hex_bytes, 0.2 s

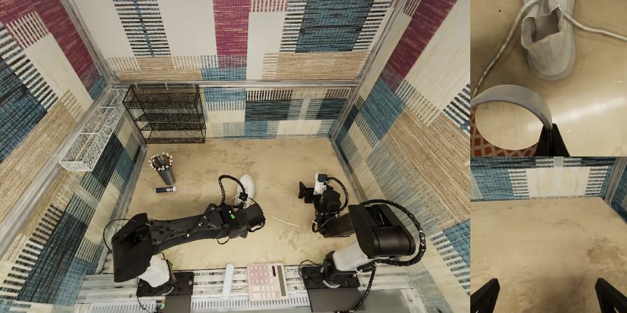R 345 786 484, 1 30 95, 100 2 -2, 93. L -4 771 301, 3 90 44, 95 11 -28, 2. Camera 879, -1 77 64, 100 1 0

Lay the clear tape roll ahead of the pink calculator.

80080080080080080000076F94F7EC7887BF8B5FFF
